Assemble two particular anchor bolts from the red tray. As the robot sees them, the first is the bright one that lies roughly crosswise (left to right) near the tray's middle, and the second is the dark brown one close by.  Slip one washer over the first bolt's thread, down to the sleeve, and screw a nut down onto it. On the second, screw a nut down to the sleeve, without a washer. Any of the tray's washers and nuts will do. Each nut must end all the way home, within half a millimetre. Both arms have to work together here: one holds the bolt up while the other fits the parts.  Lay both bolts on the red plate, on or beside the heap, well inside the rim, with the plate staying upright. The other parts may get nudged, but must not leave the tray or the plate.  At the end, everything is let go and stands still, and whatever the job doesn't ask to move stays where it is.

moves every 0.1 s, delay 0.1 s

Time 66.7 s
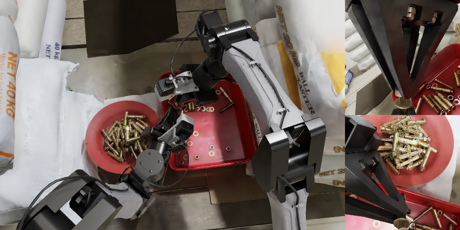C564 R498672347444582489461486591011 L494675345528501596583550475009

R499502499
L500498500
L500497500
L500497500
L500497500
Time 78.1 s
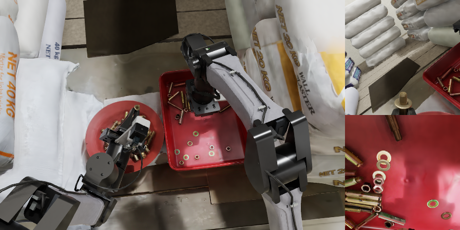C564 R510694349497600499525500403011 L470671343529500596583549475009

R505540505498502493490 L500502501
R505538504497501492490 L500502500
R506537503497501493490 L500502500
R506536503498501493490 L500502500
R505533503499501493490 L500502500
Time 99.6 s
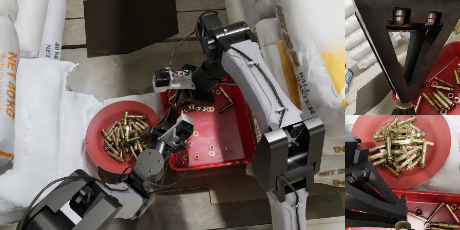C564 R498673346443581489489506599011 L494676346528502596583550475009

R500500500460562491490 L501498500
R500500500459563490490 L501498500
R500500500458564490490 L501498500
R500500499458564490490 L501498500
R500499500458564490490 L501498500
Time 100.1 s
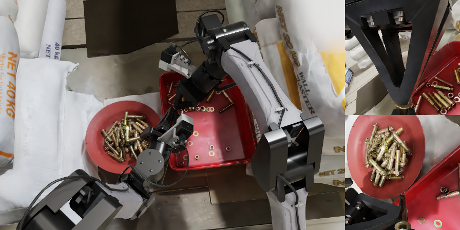C564 R498673344446584490558546567011 L494676346528502596583550475009

R500499500458564490490 L501498500
R500499500458564490490 L501498500
R500500500458564490490 L501498500
R500500500458564490490
R500500500458564490490
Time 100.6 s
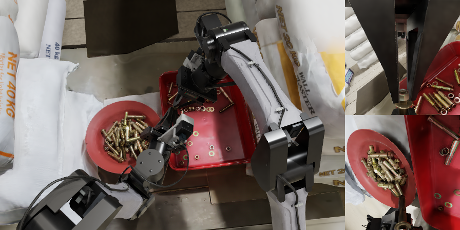C564 R497672343449585489586550491011 L494675346528502596583550475009

R500500500458564490490
R500500500458564490490
R500500500458564490490
R500501500458564490490
R500501500469547493490
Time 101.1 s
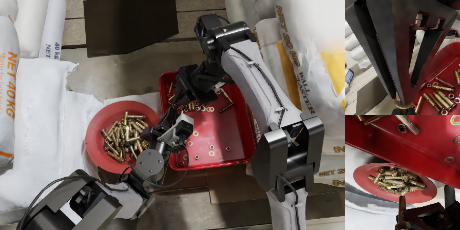C564 R495671343450585484546511412011 L494675346528502596583550475009

R500501500481529495490
R500501500490515497490
R500501500495508498490
R500501500497504499490
R500501500498503499490
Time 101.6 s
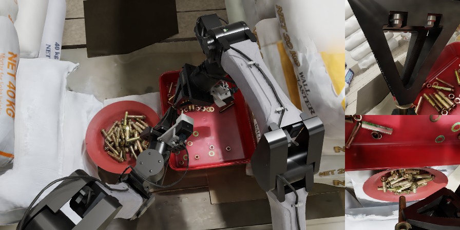C564 R495671343449584483516490402011 L494675346527502596583550475009

hold
hold
hold
hold
R503496500
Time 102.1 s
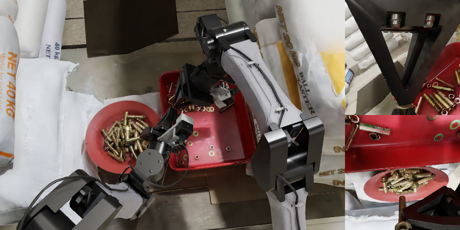C564 R495671343449584483514488402011 L494675346527502596583550475009

R506492501
R508489501
R509488502
R509490502 L500503500
R508492502 L500505500
R507494502496509499490 L499506499
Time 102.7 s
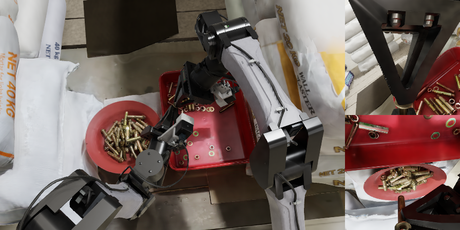C564 R495669343450584482513487402011 L495673346528499596584549476009

R507494502489519497490 L498506500
R505494501490517497490 L498506500
R504494501493512498490 L498506500
R504494501497507499490 L498506500
R505494501499505500490 L498506500
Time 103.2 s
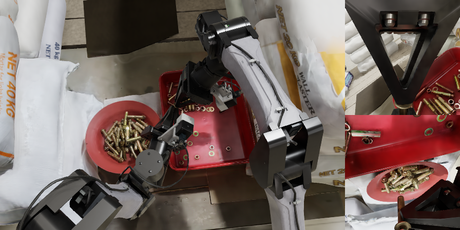C564 R495669344450584481501478402011 L495673346529499596584549475009

R505494501500504500490 L498506500
R505494501 L498506500
R504495501 L498506500
R503495501 L498506500
R503495501 L498506500
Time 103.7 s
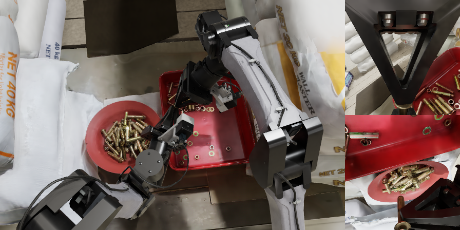C564 R495669344450584480498476403011 L495673346529499596584549475009

R503494501 L498505500
R502494501 L497505500
R502493501 L497504501
R501493501 L497503500
R501493502 L497502501
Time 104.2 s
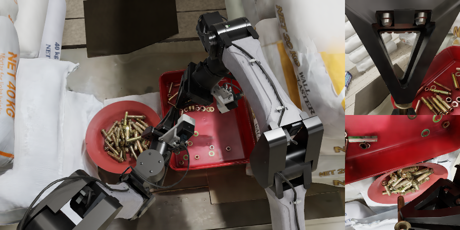C564 R496669343450584480497475403011 L495674345530500595583549474009

R500493502 L497502501
R500493502 L497502501
R500493502 L497502501
R500494502 L497503501
R500495502 L497504500
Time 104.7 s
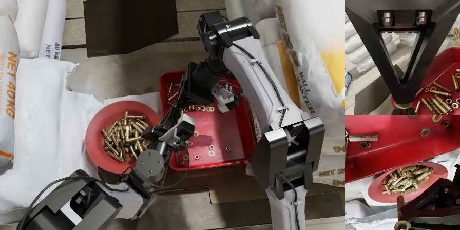C564 R496669343450584480497476403011 L496674345530500595583549474009

R500497502 L498505500
R500497502 L498506500
R500498502 L498506500
R500498502 L498506500
R500498502 L498506500
R500498502 L498506500
R498500501 L499506499
R497503501 L499506499
R495506501 L498505500
R494508500 L498505500
R494508501 L498505500
R495507500 L499505499
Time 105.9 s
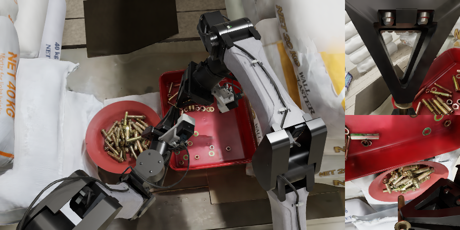C564 R496668343449584482498478403011 L495673345529499596583549475009

R495506500 L499504500
R496506499 L500503499
R496506499 L500503499
R496506499 L500503499
R496505499 L500502499
R497504499 L500501500
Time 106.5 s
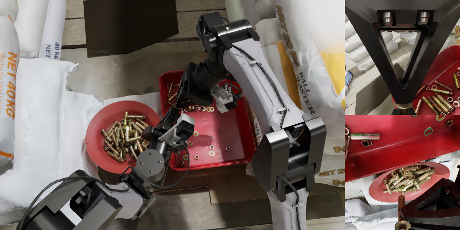C564 R495669343449584482498478403011 L495674345529501596583550475009

R498503499
R498502499
R498501499 L502499499
R499501499 L502499499
L502499500
L502499500
L502499500
L502499500
L502499500
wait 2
R501500501500499500530
R502500501499499500530
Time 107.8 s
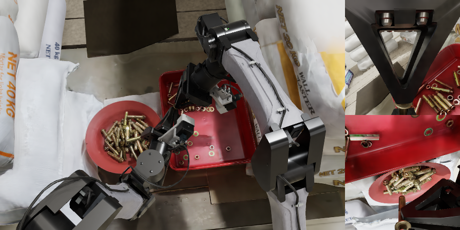C564 R495670344450584482497478403015 L495675345528501596583550475009

R501500500512480503522
R501501499524460505500 L501494500502500498492
R501503497534444507500 L501493500503500498492
R501503497540435508500 L501493501503500498492
R501503498543431509500 L500493501503500498492
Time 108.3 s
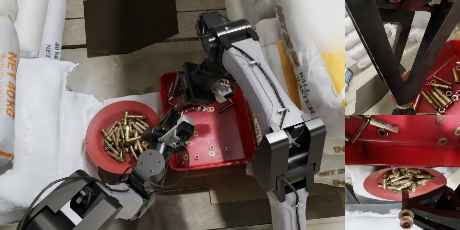C564 R495669343450585485530501405040 L494677345528504596582551474009

R501503497544429509500 L500491501503500498492
R501503497545428509500 L501490500503500497492
R501503497545427509500 L501492500503500498492
R501503497546427509500 L501493500
R501503497546427509500 L500495501
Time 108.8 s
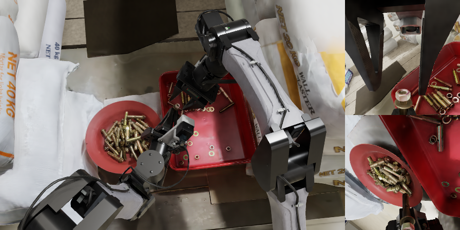C564 R497670343450586489584545469040 L495675345528501596583550475009

R501503497546426509500 L500498501
R501503497546426509500
R501503497546426509500
R501503497546426509500
R501503497546426509500
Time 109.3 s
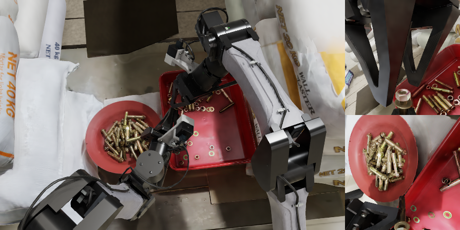C564 R499671344446584492562546564040 L495675345528500596583550475009

R501503497546426509500
R501503496546426509500
R501503496546427509500
R501503496533446507500
R501503496520465504500
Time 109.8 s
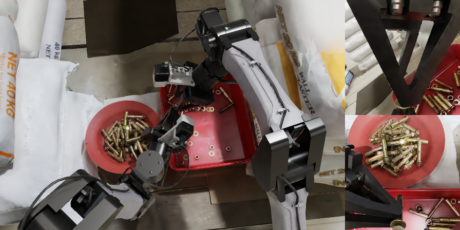C564 R498671347443582490484501599040 L495675345528500596583550475009

R501503496510481502500
R501503496504489501500
R501502496501494501500
R502503496500496500500
R501502496
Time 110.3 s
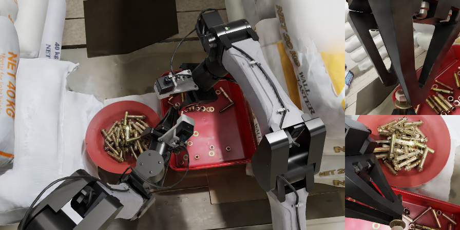C564 R498671347443581489463486592040 L495674345528500596583550475009

R501502496
R501502496
R501502496
R501502496
R501502496
R501502496
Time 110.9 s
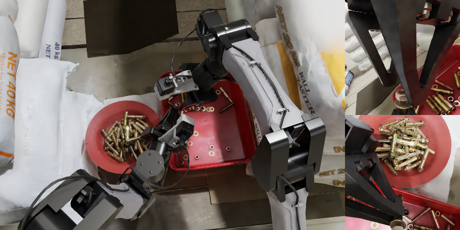C564 R498671347443581489461485591040 L495674345528500596583550475009

R501502497
R501502498
R501502498
R500502499
hold
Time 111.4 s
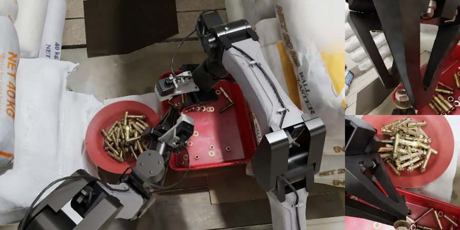C564 R498672346443581487461487591040 L495674345528500596583550475009

hold
hold
R500500500500500501461
R500500500500500500461
R500500500500500501483
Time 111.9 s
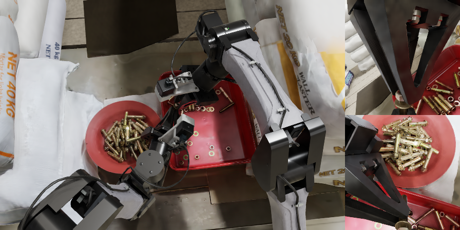C564 R498672346443581487461487591015 L495674345528500596583550475009

R500499500500500501488
R499501500500501500488
R498502500499501500488
R497503500495508499490
R496502500491515498490
R496502500480532496490
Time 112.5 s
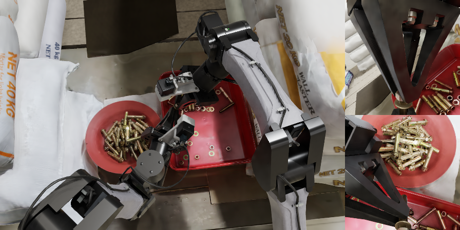C564 R498672346443581487463489592013 L495675345529501596583550475009

R497501500470546494490 L500497500
R497499500463557492490 L500496500
R497499500460563491490 L499495500
R497499500458565491490 L499495500
R497499500457567490490 L500495500
